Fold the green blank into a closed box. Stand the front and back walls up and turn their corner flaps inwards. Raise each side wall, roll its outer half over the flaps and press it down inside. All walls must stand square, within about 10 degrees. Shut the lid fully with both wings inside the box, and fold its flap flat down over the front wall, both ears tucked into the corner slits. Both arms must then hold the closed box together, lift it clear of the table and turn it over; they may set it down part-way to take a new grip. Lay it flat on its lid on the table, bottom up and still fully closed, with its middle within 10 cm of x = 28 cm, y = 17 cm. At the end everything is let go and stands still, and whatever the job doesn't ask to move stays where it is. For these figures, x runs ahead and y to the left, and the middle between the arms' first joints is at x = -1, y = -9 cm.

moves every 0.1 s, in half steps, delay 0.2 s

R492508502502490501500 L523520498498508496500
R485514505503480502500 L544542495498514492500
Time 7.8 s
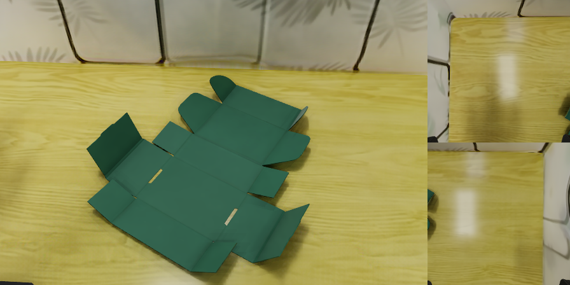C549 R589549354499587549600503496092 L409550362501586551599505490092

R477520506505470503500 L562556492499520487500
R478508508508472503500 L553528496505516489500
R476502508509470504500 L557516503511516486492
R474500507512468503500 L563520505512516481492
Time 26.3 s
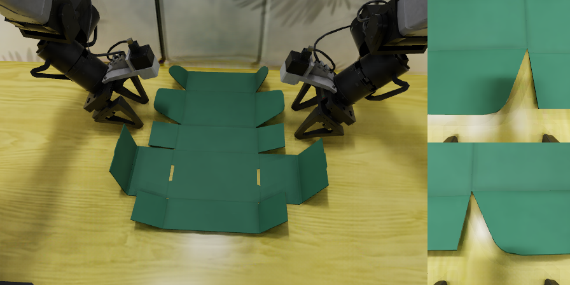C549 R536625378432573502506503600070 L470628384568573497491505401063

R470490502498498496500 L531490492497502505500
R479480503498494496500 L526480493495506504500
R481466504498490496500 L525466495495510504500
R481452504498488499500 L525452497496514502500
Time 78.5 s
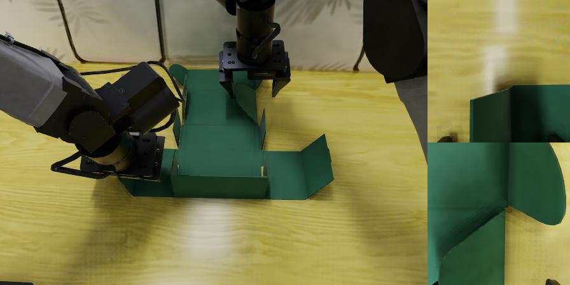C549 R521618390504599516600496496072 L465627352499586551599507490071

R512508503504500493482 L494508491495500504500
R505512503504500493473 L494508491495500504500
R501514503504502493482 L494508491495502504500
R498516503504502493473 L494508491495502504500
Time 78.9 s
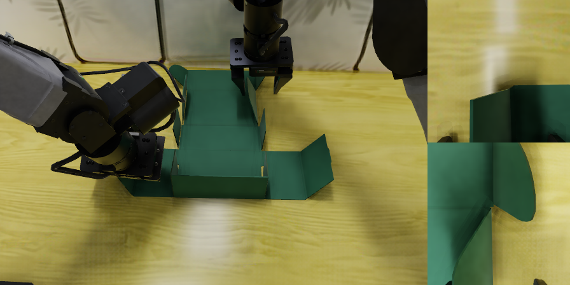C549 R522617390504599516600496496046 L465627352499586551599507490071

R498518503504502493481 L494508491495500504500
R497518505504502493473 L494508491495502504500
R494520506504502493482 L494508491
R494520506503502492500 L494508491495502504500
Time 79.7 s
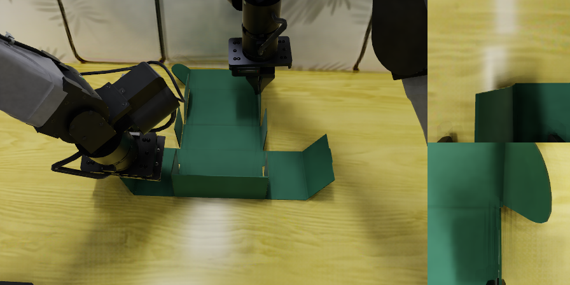C549 R521617390504599516600497497002 L465627352499586551599507490071

R500522507503502492499 L492508490495502504500
R500522507503502492499 L492508490495502504500
R501522506502502494499 L492508490495500504500
R502518504 L492508490495502504500
R502518504 L492508490495502504500
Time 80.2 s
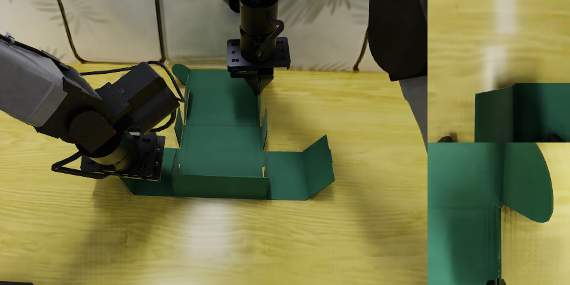C549 R521617390507598517600494497002 L465627352499586551599507490071

R502516504 L492508490495502504500
R502516504 L494508491495502504500
R503516502 L492508490495502504500
R503516502 L492508490495502504500
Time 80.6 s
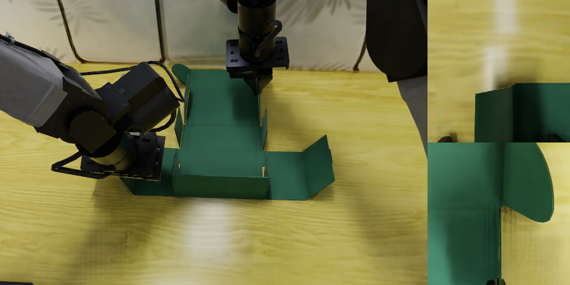C549 R521617390507598517600493496002 L465627352499586551599507490071

R503516502 L492508490495502504500
R503516502 L492508490495502504500
R503516502 L492508490495502504500
R503516502 L492508490495502504500
R502502501498502499499 L492508490495502504500
R501490498 L494508491495502504500
R501476498496504500499 L492508490495502504500
R502464497494504501499 L492508490495502504500
R501448487492504502499 L492508490495502504500
R499434476491504503499 L492508490495502504500
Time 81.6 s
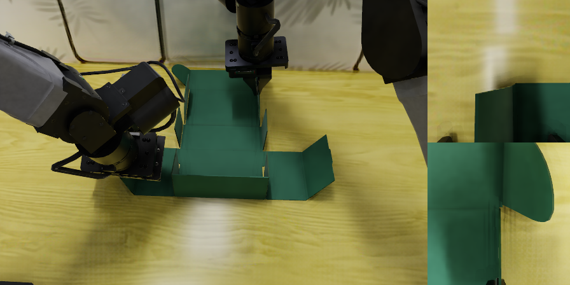C549 R521617391509599514600491496002 L465627352499586551599507490071

R499426461490504505499 L494508491495502504500
R498428451490504505499 L492508490495502504500
R500438441487504506499 L492508490495502504500
R501436432485504505499 L492508490495502504500
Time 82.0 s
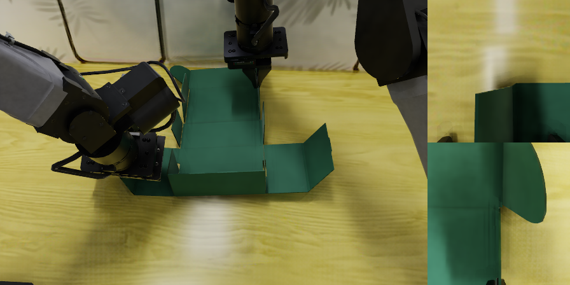C549 R521613391509599514600491496002 L465627352499586551599507490071

R500434426484504506499 L492508490495502504500
R499434423484504506499 L492508490495500504500
R500434419481502507499 L492508490495502504500
R497440415481502507499 L494508491495502504500
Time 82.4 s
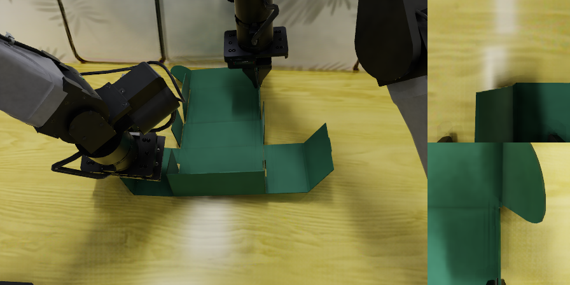C549 R521612390510599514599491494002 L465627352499586551599507490071

R498444411478502508499 L492508490495502504500
R497448408477500506499 L492508490495500504500
R495448409477498506499 L492508490495500504500
R494450410477496506499 L492508490495500504500
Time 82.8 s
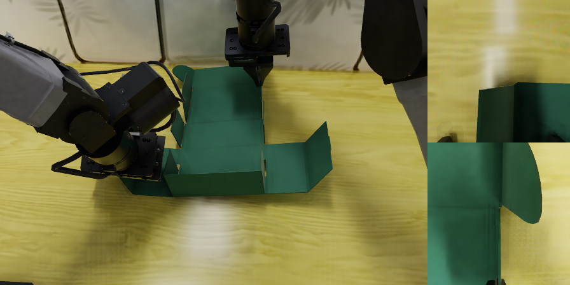C549 R522611388511598514599490491002 L465627352499586551599507490071

R493452415476494508499 L492508490495500504500
R492452416477494509499 L492508490495500504500
R491452418477492509499 L492508490495500504500
R491452418477492509499 L492508490495500504500
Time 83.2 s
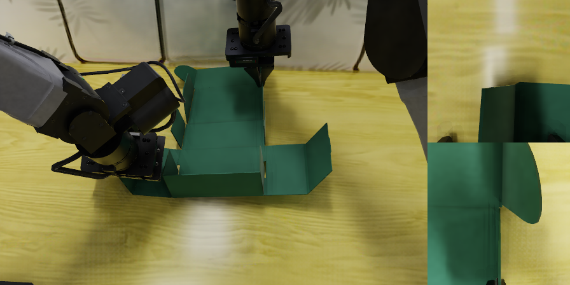C549 R522610388512598515599489490002 L465627352499586551599507490071

R491452418476492508499 L492508490495500504500
R490456420476492508499 L492508490495500504500
R492468424474492507499 L492508490495500504500
R495486430472492506499 L492508490495500504500
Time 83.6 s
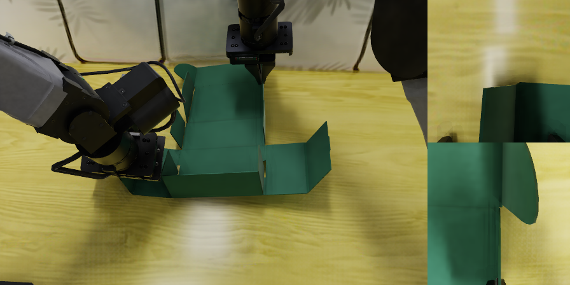C549 R522605384511598515599491490002 L465627352499586551599507490071

R493500460480494506499 L492508490495500504500
R493502493493496507499 L492508490495502504500
R495500516503498507499 L492508490495502504500
R497500524509500504499 L492508490495502504500
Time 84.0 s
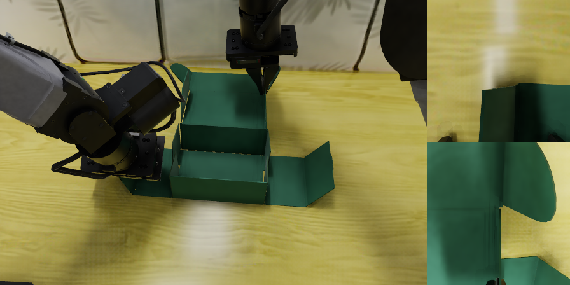C549 R521604374510600501599490494002 L465627352499586551599507491071

R499500528509500504499 L494508491495502504500
R499500528511502502499 L494508491493502503500
R498500525509502501499 L494508491493502503500
R500500522509502501499 L494508491493502503500
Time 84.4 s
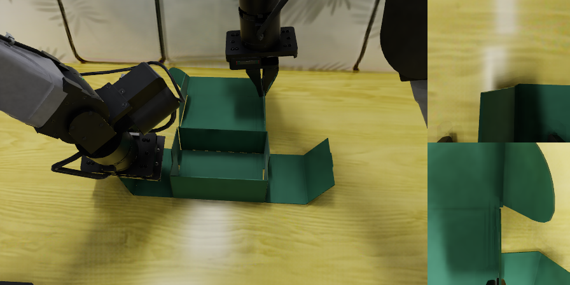C549 R521604374509600501599491495002 L465627352499586551599507491071

R501500520507502500499 L494508491495502504500
R501500520507502500499 L494508491495502504500
R502500516507504500499 L494508491495502504500
R500500512 L494508491493502503500
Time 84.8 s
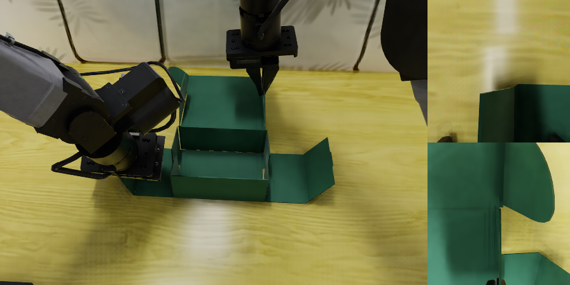C549 R521604375508600502600492495002 L465627352499586551599507491071

R497500508 L495508490493502503500
R498500506 L495508490493502503500
R498500506 L494508491495502504500
R497500505 L494508491495502504500
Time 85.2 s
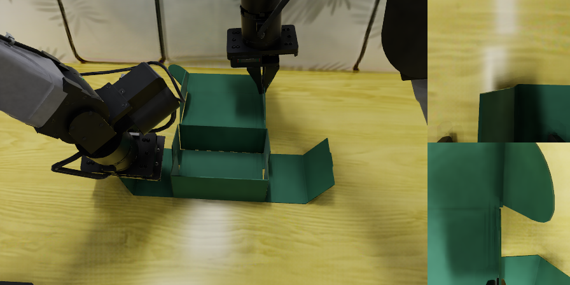C549 R521604376508600503600492495002 L465627352499586551599507491071

L494508491493502503500
L495508490493502503500
L495508490493502503500
L494508491495502504500
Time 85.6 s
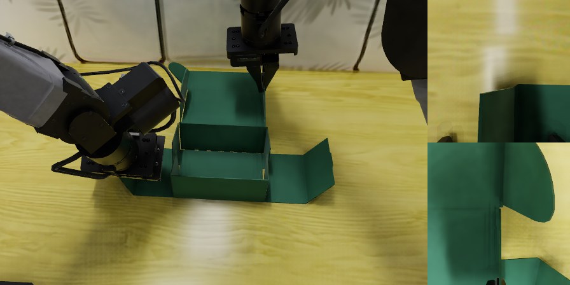C549 R521604377508600504600492495002 L465627352499586551599507491071

L494508491495502504500
L495508490493502503500
L494508491493502503500
L498496492493502503500
L502484494495504504500
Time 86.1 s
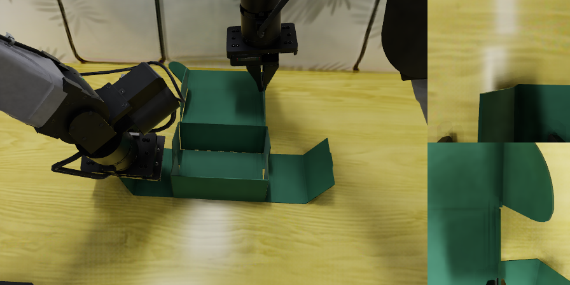C549 R521604377508600505600492494002 L465627352499586551599507491071

L502480494494504494483
L504476493495504485483
R500500496 L505472496498502477470
R507502493495498497499 L506466499500502471479
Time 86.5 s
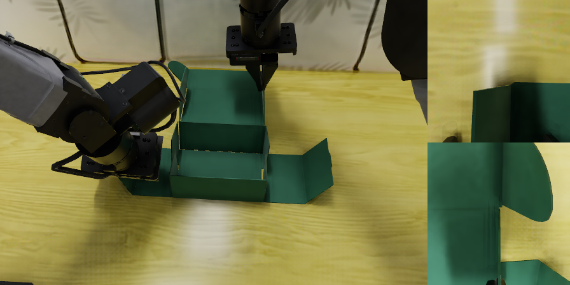C549 R520604378507600506600493493002 L465627351500587549599505490056

R510502492495496497499 L513462506503502469473
R511502490493496496499 L520458513509502468482
R511504490493496496499 L529456518513502465474
R513504491494496494499 L529454521513500465482
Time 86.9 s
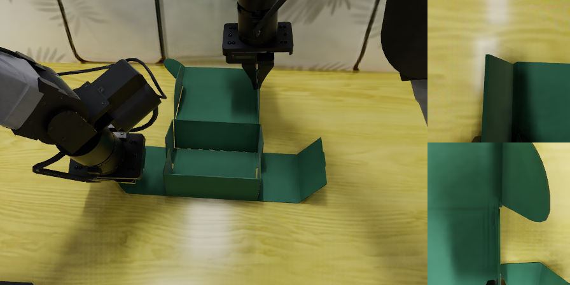C549 R519604378505600506600496492002 L462628348507589545600497490018

R517504492495496492499 L525456523514500471500
R517504492495498492499 L524456525514498478500
R517504492495498492499 L524458525515498481500
R514504493495498492499 L523458527514498483500
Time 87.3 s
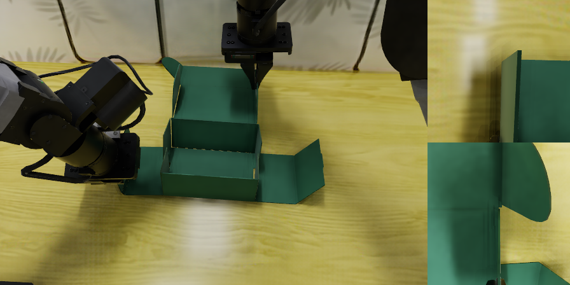C549 R518604378504600506600497493002 L463628348514589544599490490003

R514504493495498492499 L523458527514498483498
R514504493497498493499 L523458527514498483498
R510502495499498494499 L522460526514498485498
R504502498 L517466525515498488498
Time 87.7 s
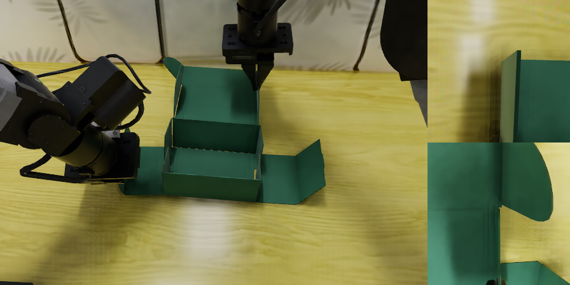C549 R519604377506600505600495494002 L463627348516588544599487489003

L516476522513498491498
L515480521510498492498
L513482520510496492498
L513482520509496494498
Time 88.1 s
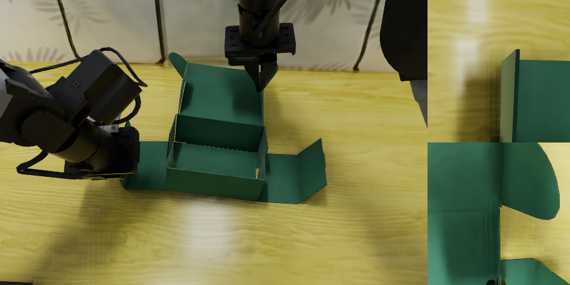C549 R520604377508600505600492494002 L464625348518587546598485489003

R497502501 L511484516509498494498
R496502500 L510486514508498495498
R496502500 L510486514508498495498
R494502501 L509488513507498497498
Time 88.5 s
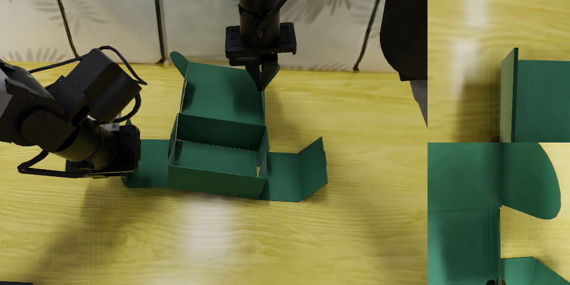C549 R521604377509600505600492495002 L465624349519586547598485489003

R494502501 L508490510505498496498
R493502503 L506490509
R493502503 L506492506
R493502503 L506492506
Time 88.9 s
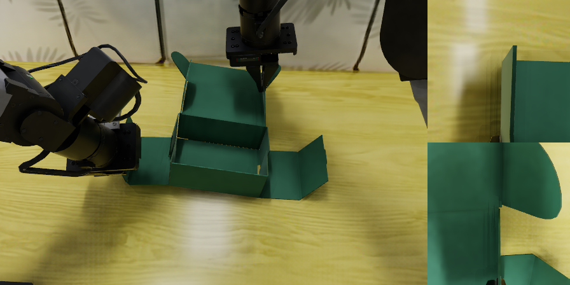C549 R521604377509600504599491495002 L465624350519585549598484489002

R493502503 L506494506
R493502503 L506494506
R492500505 L506494506
R492500505 L507494504
R494500506 L507494504
R494500506 L507494504
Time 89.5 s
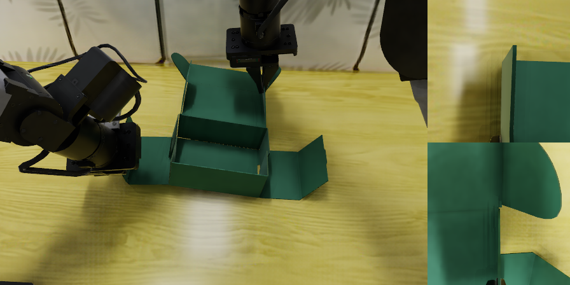C549 R521604376509600503599491495002 L465624350519585549598484489002

R495500504 L507494504
R496498507 L505494503
R496498507 L505494503
R496498507 L505496503
R494498506 L505496503
R494498506 L505496503
R496498507 L503496502
R496498507 L504498500
R494498506 L504498500
R494498506 L504498500
R494498506
R495498504
R495498504
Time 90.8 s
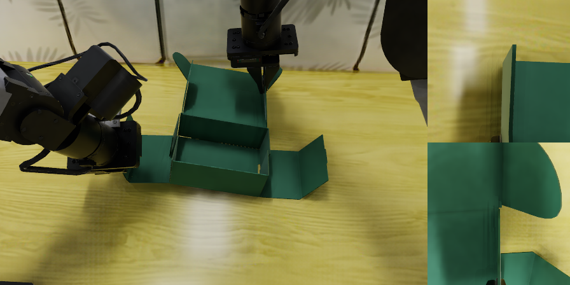C549 R521604376509600503599491495002 L465623350519585550598484490002

R495498504
R495498504
R495498504
R495498504
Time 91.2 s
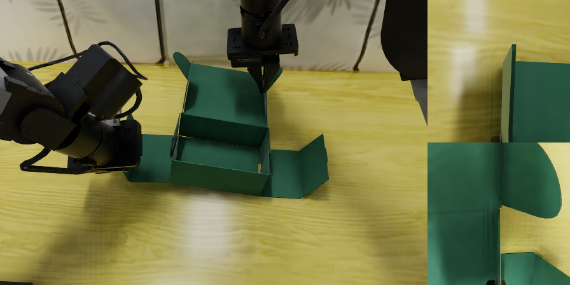C549 R522604377509600504599491495002 L465623351519585550598484490002

R495498504
R496498502
R496498502
R496498502
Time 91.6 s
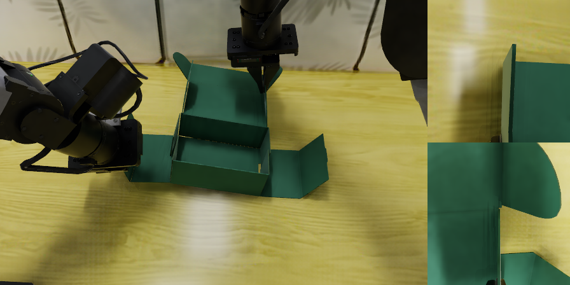C549 R522604377509600504599491494002 L466623351520584550598483490002

R496498502 L497504498
R496498502 L497504498
R496498502 L497504498
R496498502 L495504497
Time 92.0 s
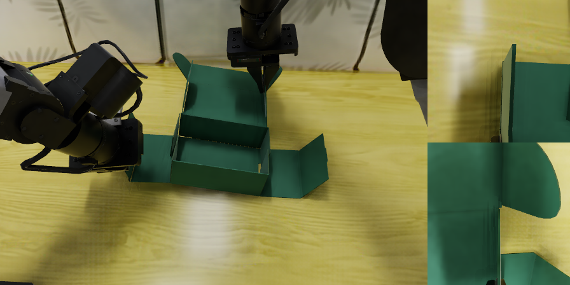C549 R521604377509600504599491494002 L466623351520584550598482490002

R496498502 L495504497
R496498502 L495504497
R496498502 L495504497
L495504497
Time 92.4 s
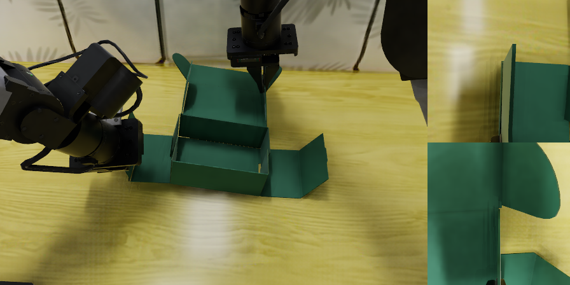C549 R521604377509600504599491494002 L466622351521584550598482490002

L495504497
L495504497
L495504497
L495504497
L495504497
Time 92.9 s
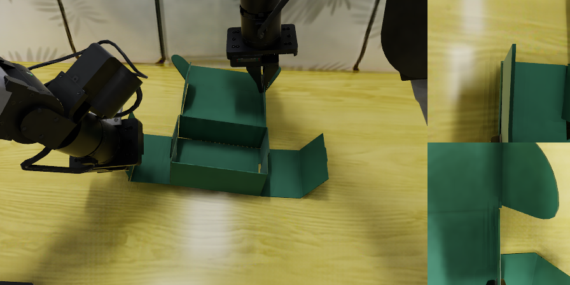C549 R521604377508600504599492493002 L466622351521584550598482490002

L492506497
R506498499 L491506496498500506499
R506498499 L491506496498500506499
R506498499 L491506496498500506499
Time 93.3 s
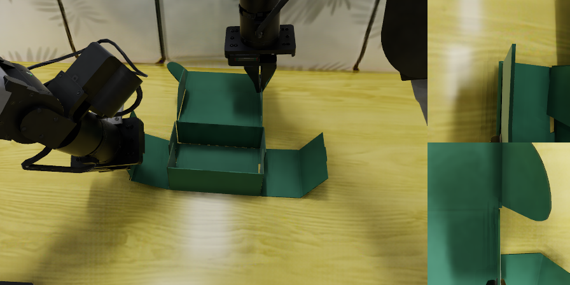C549 R520604377506600504599494492002 L467622351522584550598481489002

R506500502 L498502492498500506499
R505498503 L506498487498502506499
R506498506 L511486486498500506499
R506500509 L520474484
R507500507 L531470485
R507502504 L538472482493502503499
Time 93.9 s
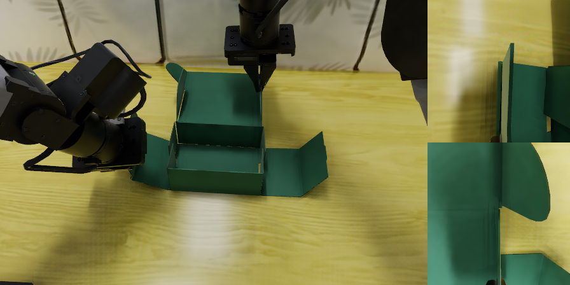C549 R520604377506600505600494493002 L468620351520583552598483490002

R506504502 L525490480491502503499
R506504499 L521502478490502505499
R506504499494500498499 L513512480488502511499
R504506498 L514516478487502513499
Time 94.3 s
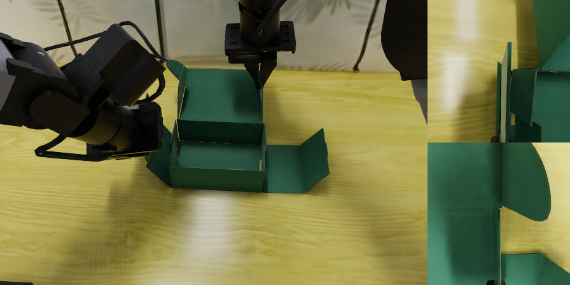C549 R520603379506600507600494494002 L476612351524580555597478489002

R503508495494500498499 L502526478485502516499
R504508491494500498499 L495534475485502519499
R504506491 L492536476485504519499
R504506491 L496534476485504519499
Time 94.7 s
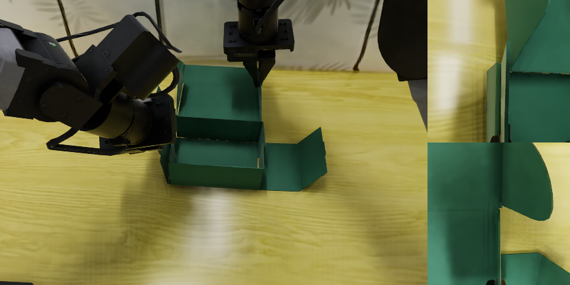C549 R519603379506600507600494495002 L480610352526579555597476490002

R504506491 L498534477485504519499
R505506492 L499534476485504519499
R504504493 L494536477488504519499
R504504493 L489536476486504517499
